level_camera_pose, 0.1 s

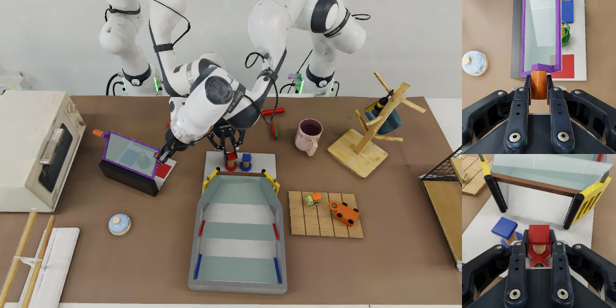R 10 822 572, 21 59 -78, -97 0 -26, 29. L -199 736 505, -52 85 5, 38 17 91, 20. Camera 886, 1 82 58, 100 -1 0
R502705393521559422403500474029 L450684376448585505538517591020

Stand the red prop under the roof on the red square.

R499700396519559421403501477000 L450684376448585505538517591000
